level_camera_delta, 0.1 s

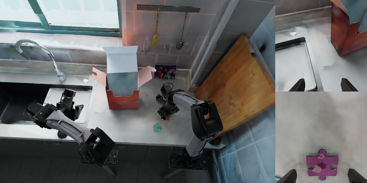R 205 944 434, 0 100 2, 83 -1 55, 77. L -299 736 390, 29 58 76, 93 -1 -35, 53. Camera 967, 2 84 54, 100 -2 0

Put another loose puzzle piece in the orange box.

R499508503498500499501 L500500500500500500499
